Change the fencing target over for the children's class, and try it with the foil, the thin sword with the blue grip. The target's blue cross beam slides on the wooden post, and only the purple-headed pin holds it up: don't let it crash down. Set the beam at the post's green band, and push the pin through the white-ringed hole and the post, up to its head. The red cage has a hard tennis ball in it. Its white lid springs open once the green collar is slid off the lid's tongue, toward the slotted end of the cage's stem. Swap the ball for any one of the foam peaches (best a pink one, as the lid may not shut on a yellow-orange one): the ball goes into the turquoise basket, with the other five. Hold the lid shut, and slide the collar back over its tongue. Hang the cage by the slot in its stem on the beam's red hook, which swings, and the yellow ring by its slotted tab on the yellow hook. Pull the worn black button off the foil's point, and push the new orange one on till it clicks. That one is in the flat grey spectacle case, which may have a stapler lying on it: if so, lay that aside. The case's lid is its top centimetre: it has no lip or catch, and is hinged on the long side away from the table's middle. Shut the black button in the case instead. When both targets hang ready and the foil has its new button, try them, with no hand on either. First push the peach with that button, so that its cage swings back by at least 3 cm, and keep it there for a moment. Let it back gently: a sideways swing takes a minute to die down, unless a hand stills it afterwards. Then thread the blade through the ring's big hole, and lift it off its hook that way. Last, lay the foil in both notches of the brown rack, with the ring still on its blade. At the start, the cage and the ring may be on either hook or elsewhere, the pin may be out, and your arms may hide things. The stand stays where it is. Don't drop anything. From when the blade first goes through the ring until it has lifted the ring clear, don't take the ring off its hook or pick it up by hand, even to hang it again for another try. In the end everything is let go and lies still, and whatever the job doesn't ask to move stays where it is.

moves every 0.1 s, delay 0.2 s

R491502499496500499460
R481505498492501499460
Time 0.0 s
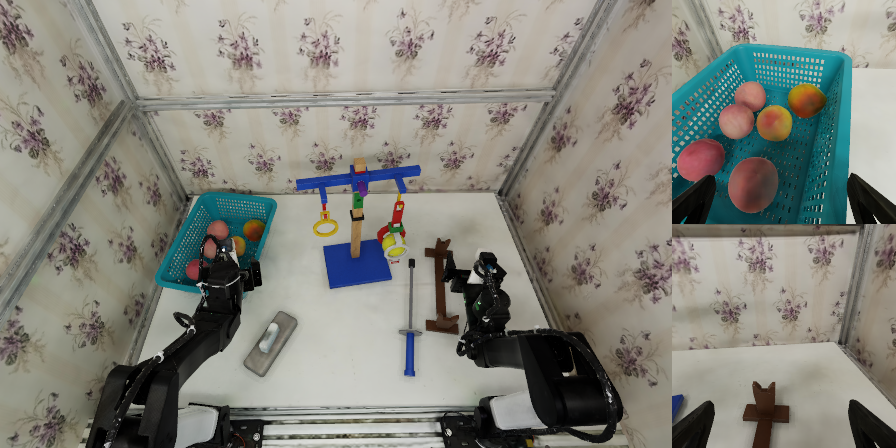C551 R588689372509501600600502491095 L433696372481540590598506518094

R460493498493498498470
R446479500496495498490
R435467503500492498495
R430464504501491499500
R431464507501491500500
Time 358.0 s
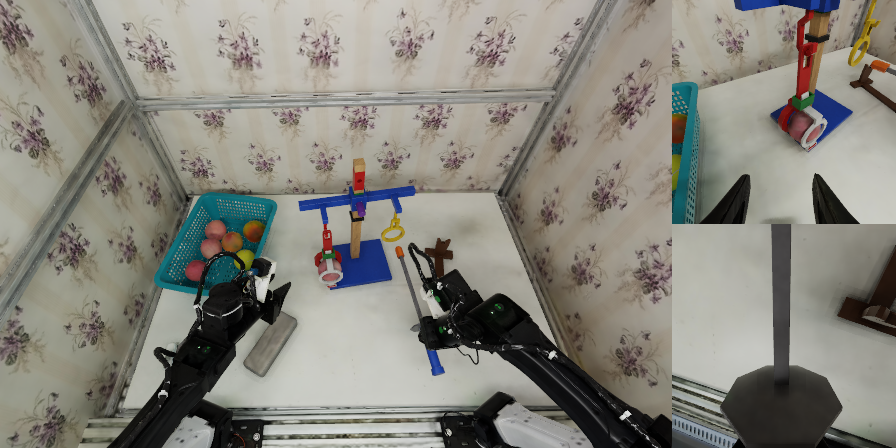C551 R553697320473594520596523518020 L469681349547535581587499451045

R493492509502500503490
R493492509502500503490
R494493508502500502490
R496496506
R499498503
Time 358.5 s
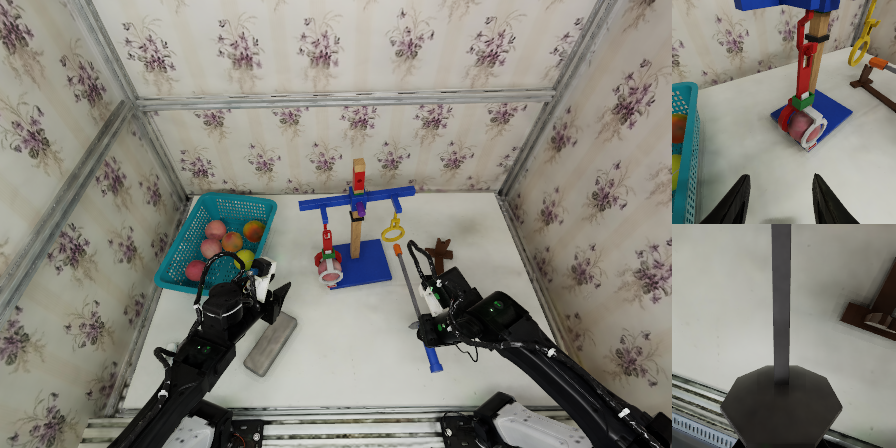C551 R551696321472594521595524519020 L469681349547535581587499451045

hold
hold
hold
hold
hold
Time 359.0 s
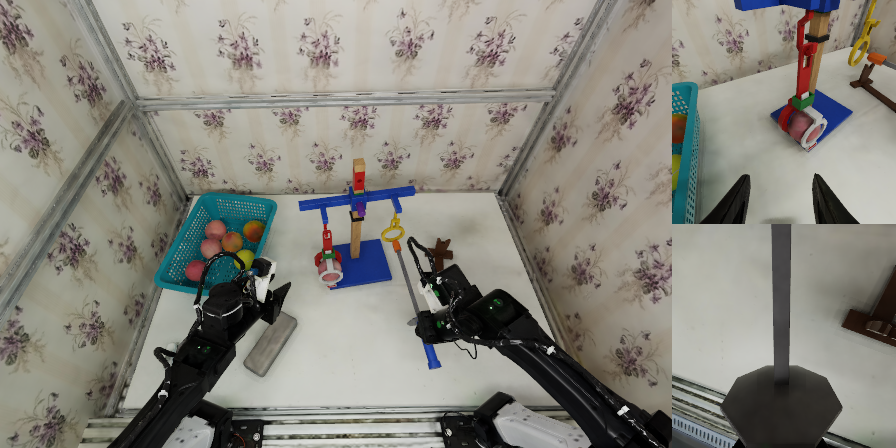C551 R551695322471593522595525519020 L469681349547535581587499451045

hold
R499500502
R498499505
R498499507
R498499508
R498499508
R498499508500501501490
R498499509
R497499509
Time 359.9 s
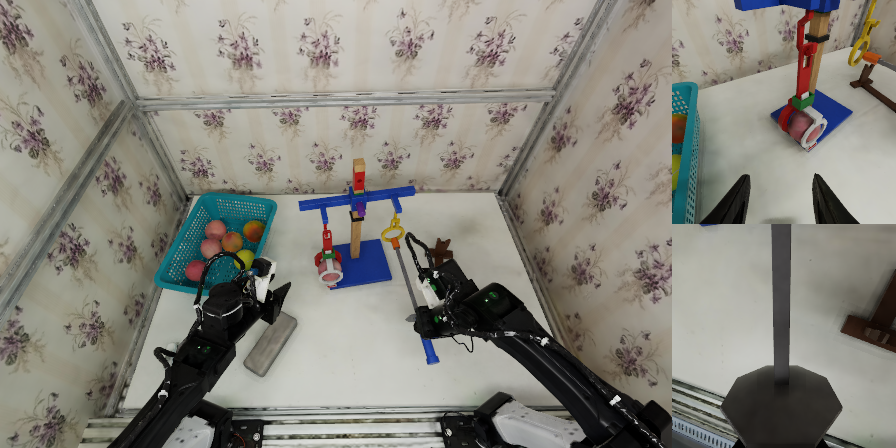C551 R550695325472594521595524519020 L469681349547535581587499451045

R497498509
R497498509
R497498509
R497499509
R497499508
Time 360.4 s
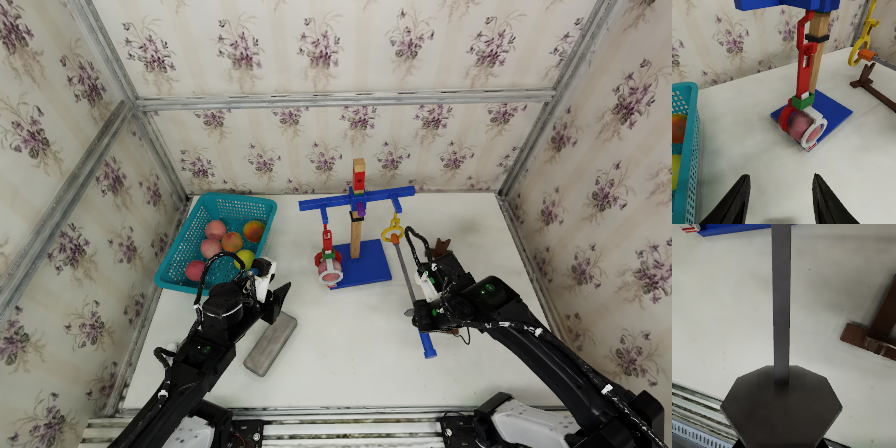C551 R550694328472594521595525518020 L469681349547535581587499451045

R497499508500501500490
R498498506
R499499504
hold
hold
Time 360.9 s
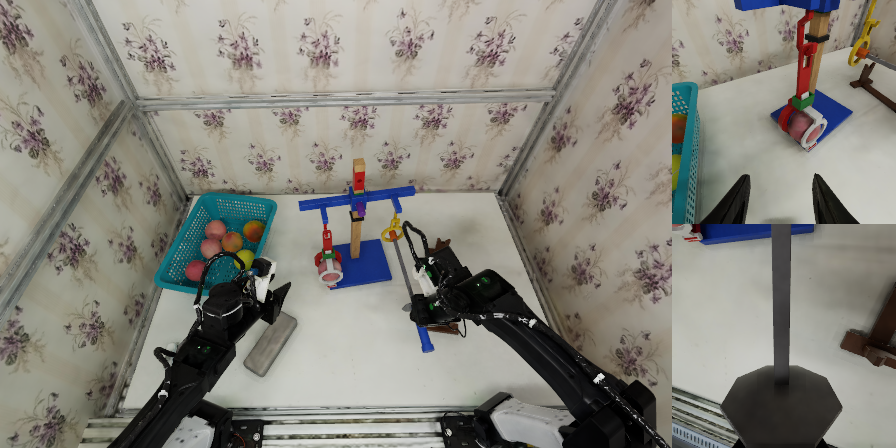C551 R549694331472594521595525518020 L469681349547535581587499451045

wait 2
R499500504
R498499508500500501490
R498499511
R497498512
R496498511
R496498510
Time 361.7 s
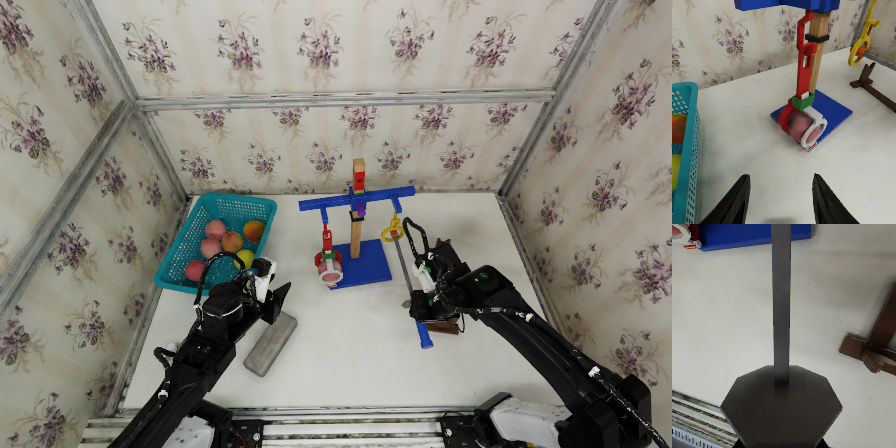C551 R549694334472594521595525516020 L469681349547535581587499451045

R497497511
R497497511
R496496514
R496496515
R496496517
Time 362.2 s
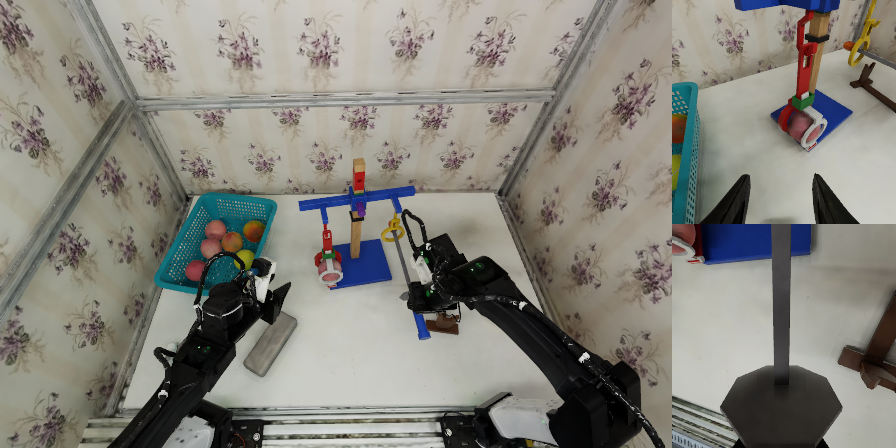C551 R548693338472593522595525516020 L469681349547535581587499451045

R496496516
R496496516
R496495515
R497496515
R497497514
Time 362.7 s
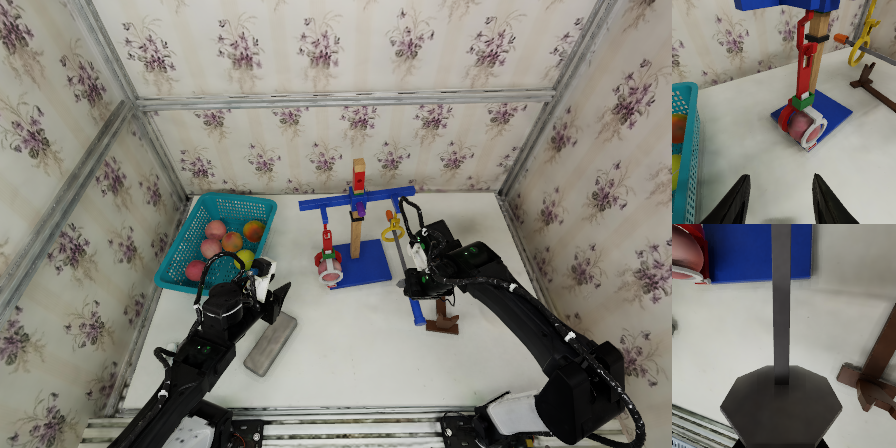C551 R546691346471593523595525517020 L469681349547535581587499451045

R497497513
R497497514
R498498507
hold
R501502494
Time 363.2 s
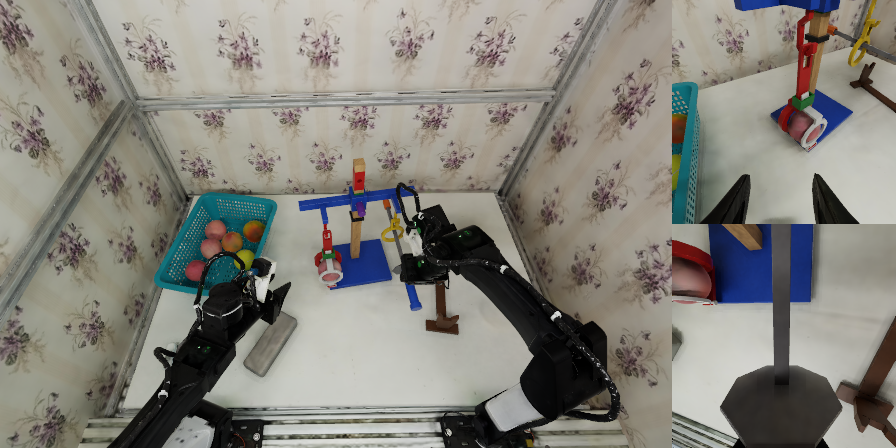C551 R545689355471593524595525517020 L469681349547535581587499451045

R501502494
R500502495
R500502496
R500501497
hold
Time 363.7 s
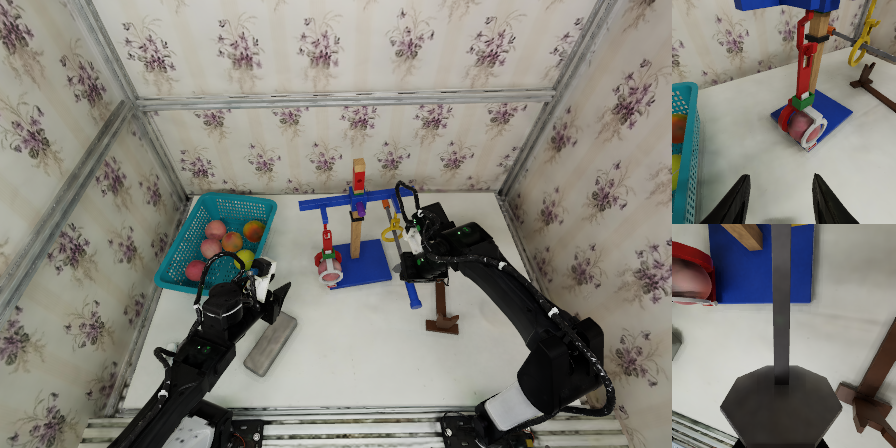C551 R545689355471593522595525517020 L469681349547535581587499451045

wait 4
R500501499
R501499499499500499490
R501497498
R501494498
R500493499
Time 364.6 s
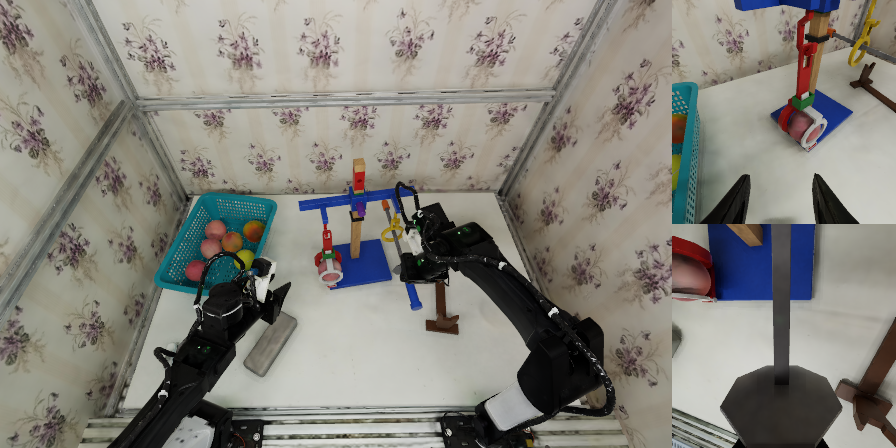C551 R545689354471593521595525517020 L469681349547535581587499451045

R500492500
R501493500
R501492501
R500492502
R499493503502500500490
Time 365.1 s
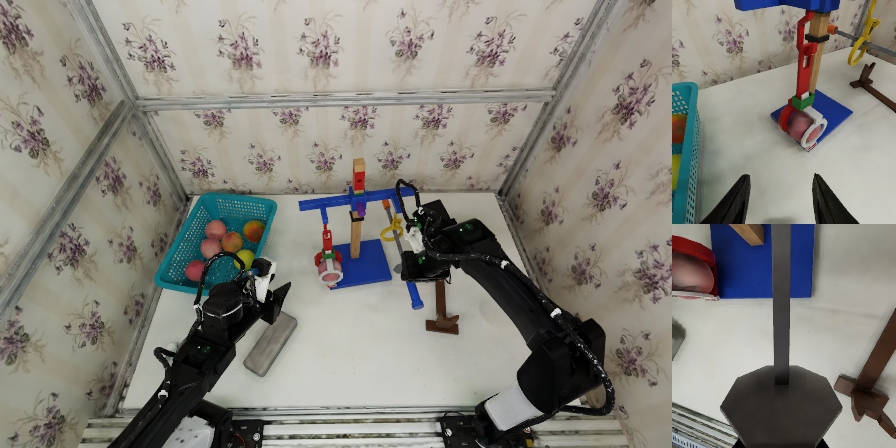C551 R545686353471594520595525517020 L469681349547535581587499451045

R499496503
R499498502
R500498502
R500498503
R500498503
R500498502
R500498502
R500498502
R500498503
R500498503
R500498502
R500498502
hold
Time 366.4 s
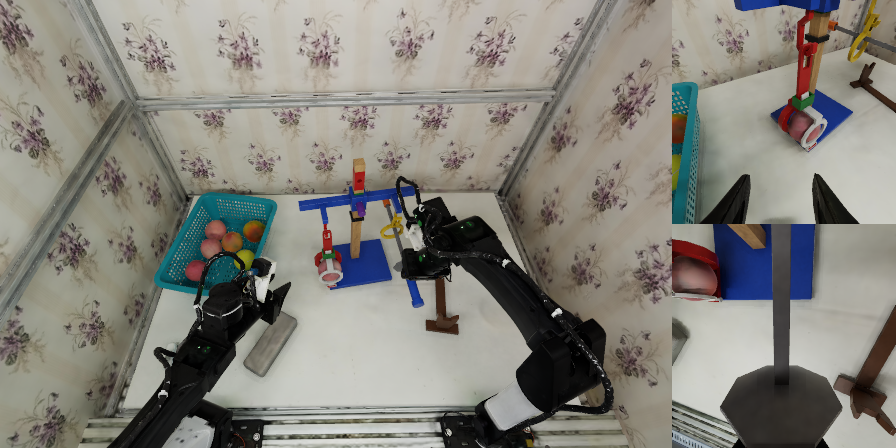C551 R545685354471594521595525517020 L469681349547535581587499451045

hold
hold
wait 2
R501502502501502500490
R501505503502504499490
R502506498501503499490
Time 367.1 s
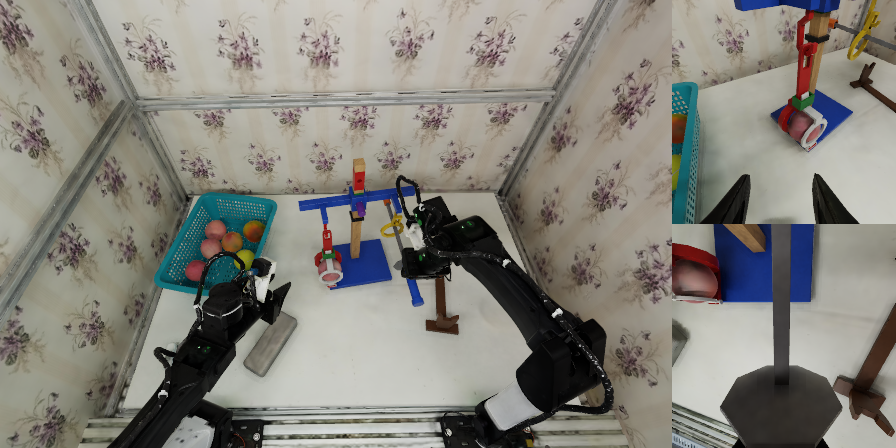C551 R545684354472593522595525517020 L469681349547535581587499451045

R504507491499503498490
R505508483497502498490
R505506479496501498490
R505504478497501498490
R506504478496500498490
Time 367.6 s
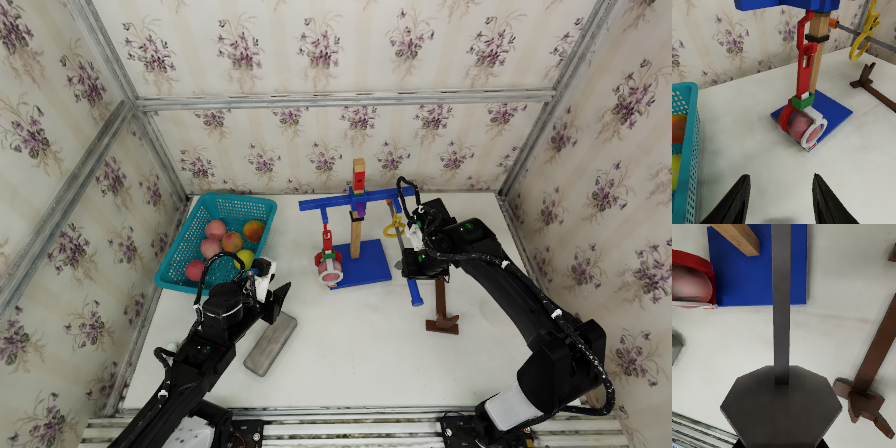C551 R546686355473593524596523515020 L469681349547535581587499451045

R506506478496500498490
R506506478496500499490
R505507478496501499490
R504506479497501499490
R504506480497500499490
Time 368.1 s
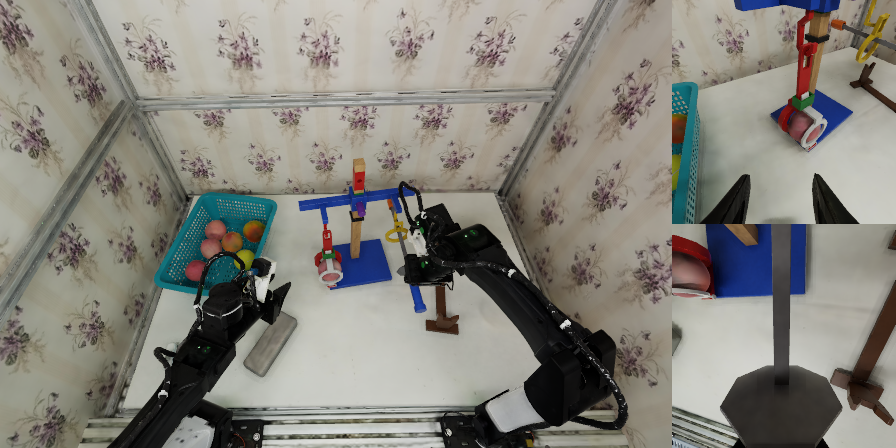C551 R547685350474594523596523515020 L469681349547535581587499451045

R504506480497500499490
R501502486498499500490
R498497492499497502490
R498498494499497502490
R498498494498498502490
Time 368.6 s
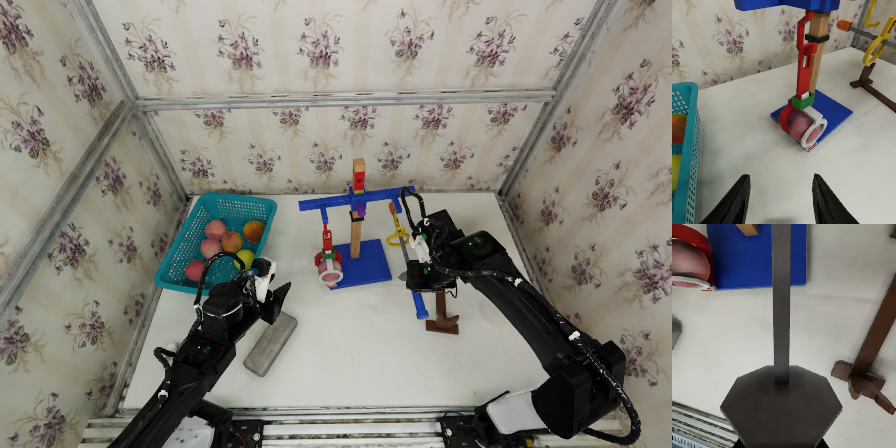C551 R547685347474594523596523515020 L469681349547535581587499451045

R498498494
R498498494
R499499494
R499499494
R499499494
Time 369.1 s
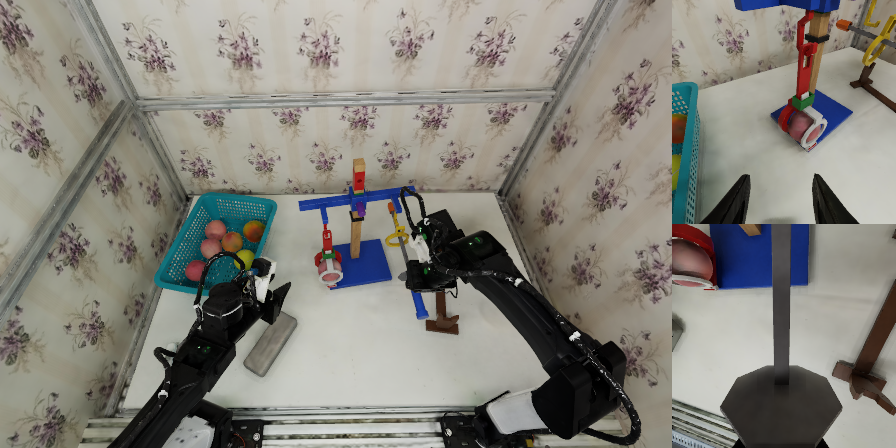C551 R547685347473593523596524516020 L469681349547535581587499451045

R499499495
R500499497
hold
hold
hold
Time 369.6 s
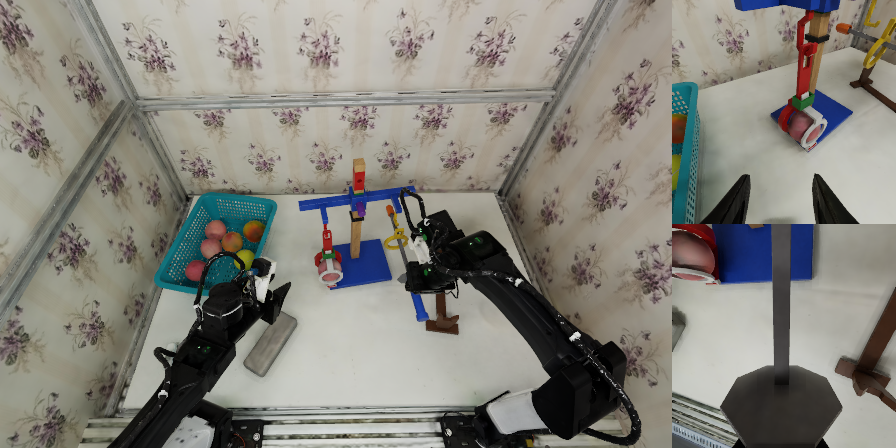C551 R546685345471594521595525517020 L469681349547535581587499451045

hold
hold
hold
hold
hold
hold
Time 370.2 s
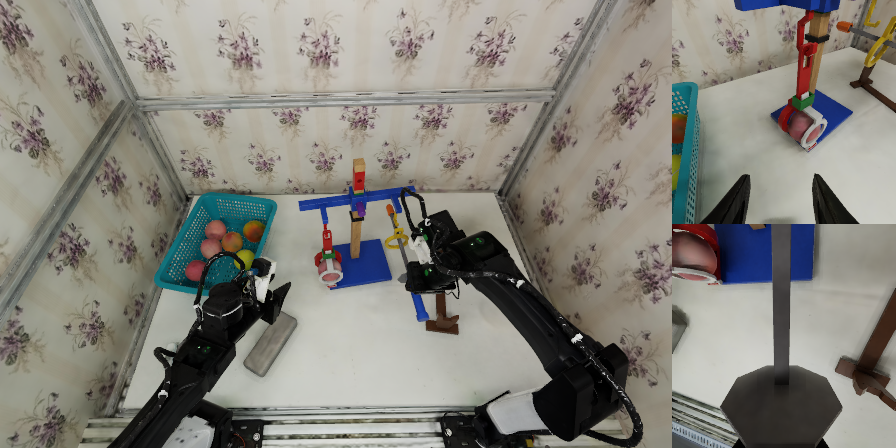C551 R546684345471593521595526517020 L469681349547535581587499451045

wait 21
R501503491
R503506482501501500490
R507509472
R507508468501501499490
R515508475501503496490
R523510483499506493490
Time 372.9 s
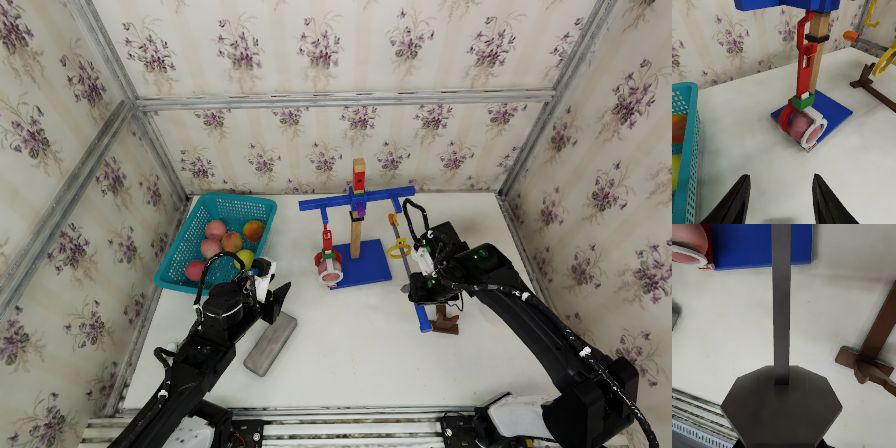C551 R548688338472594520595525517020 L469681349547535581587499451045

R534509503498510489490
R543508518496514485490
R548506531496516484490
R547505538496516484490
R543503543499514486490
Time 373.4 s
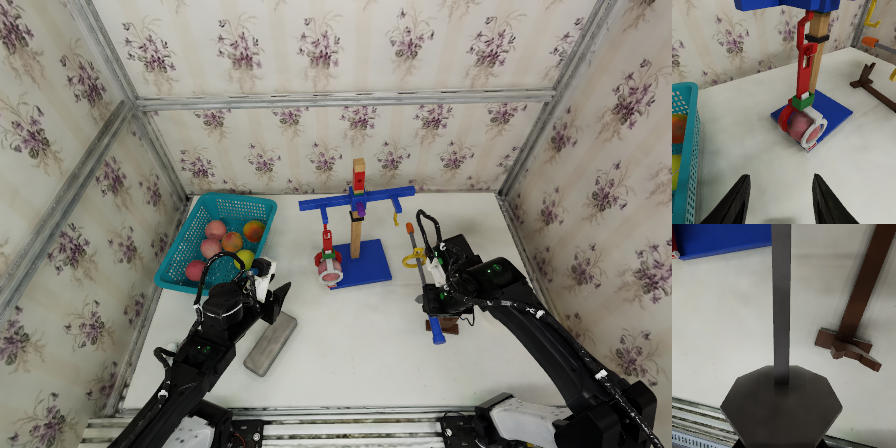C551 R558691336481596521598518507020 L469681349547535581587499451045

R541503545500513486490
R532512540501510489490
R523520536503508492490
R512527524503504496490
R506533514502502497490
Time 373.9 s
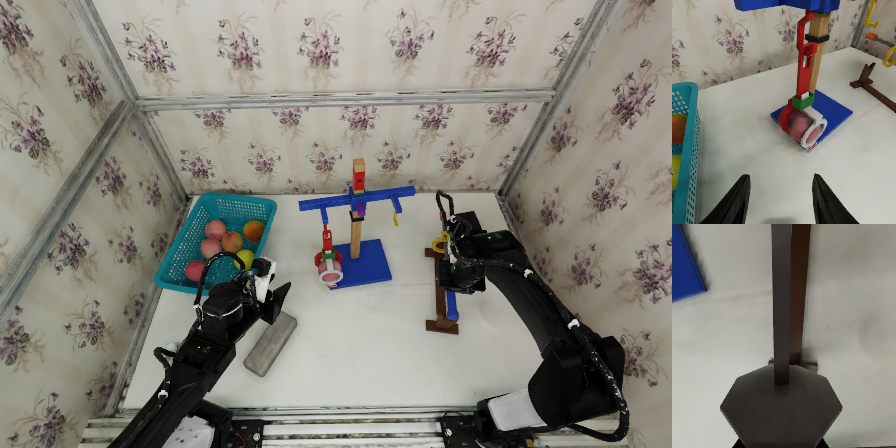C551 R573695351498598520599504488020 L469681349547535581587499451045

R505538501497501497490
R506539494494501497490
R505526496495501497490
R505515499497501497490
R504506502499501497490
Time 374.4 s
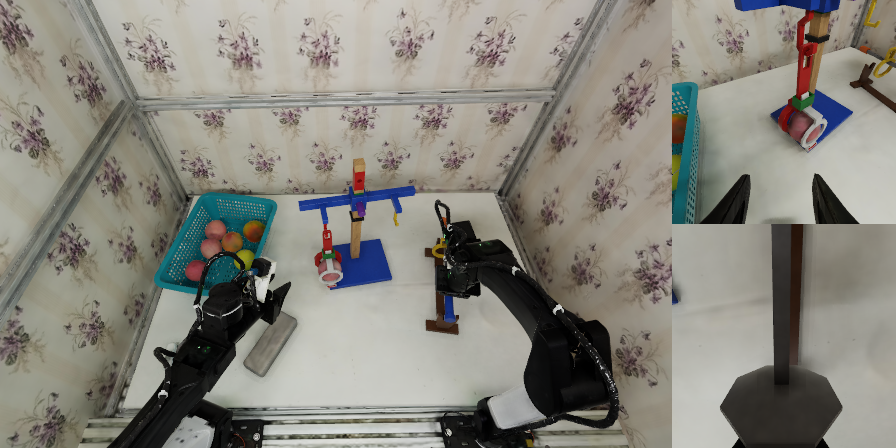C551 R574707353500598519599503486020 L469681349547535581587499451045

R504505502499501497490
R504505500498501497490
R505505499497501497490
R504505498497501498490
R503503498
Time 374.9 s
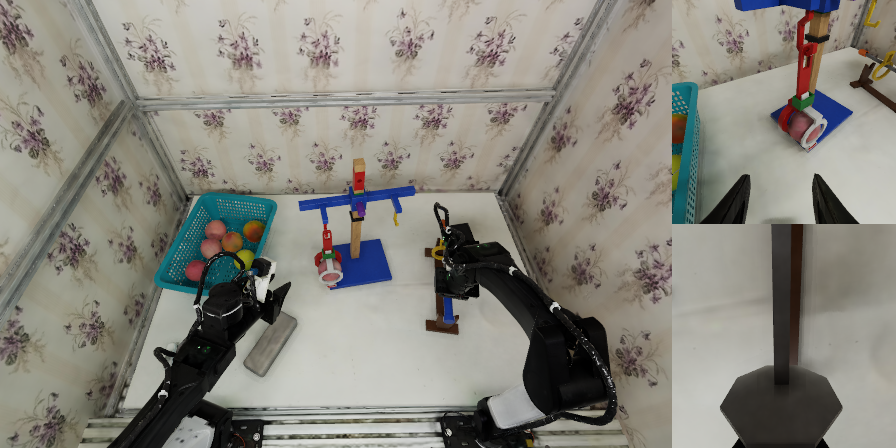C551 R575708353501598519599502486020 L469681349547535581587499451045

R502500499
R502499499
hold
hold
hold
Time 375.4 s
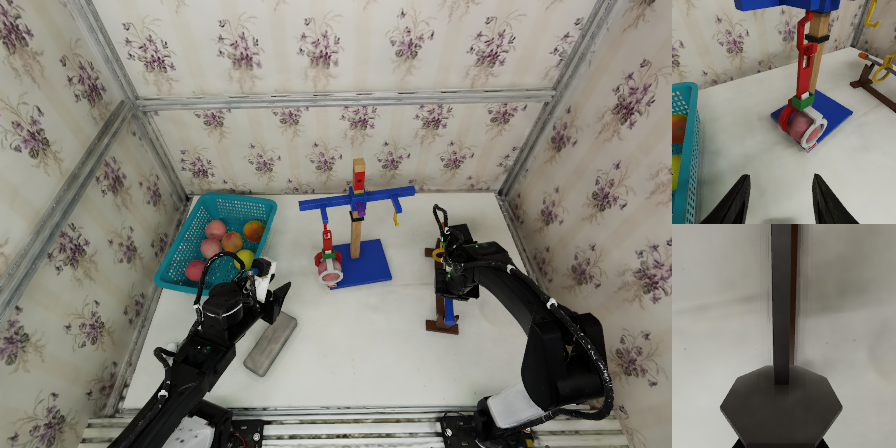C551 R575710353502598517599500485020 L469681349547535581587499451045

R499498502
R499498502
R499498502
R499499502
hold
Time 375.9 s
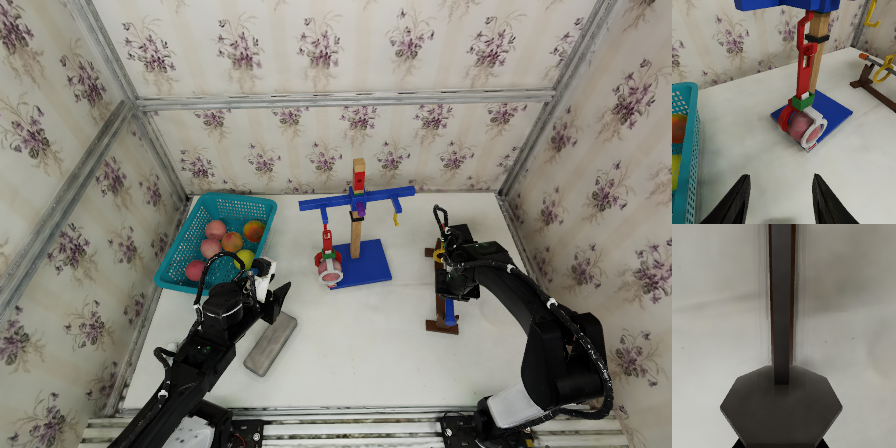C551 R576709352502599517599500485020 L469681349547535581587499451045

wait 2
R500504504503500500490
R500509507505500499490
R500514506504500499490
R501519501
R502520495499500499490
R502520492497500499490
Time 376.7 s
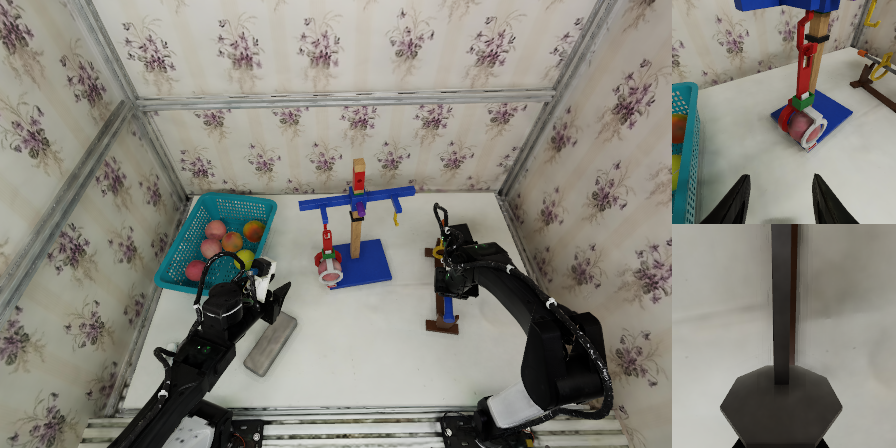C551 R576710355502598520599501485020 L469681349547535581587499451045

R502516493
R501511495
R501508496
R501507496
R501507495
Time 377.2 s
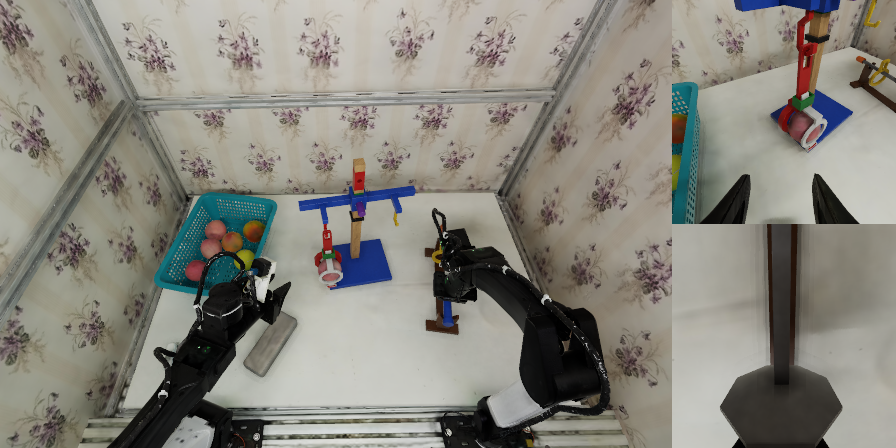C551 R576714354503598519599500485020 L469681349547535581587499451045

R501507495
R501506495
R501504497
R501502499
R501502499
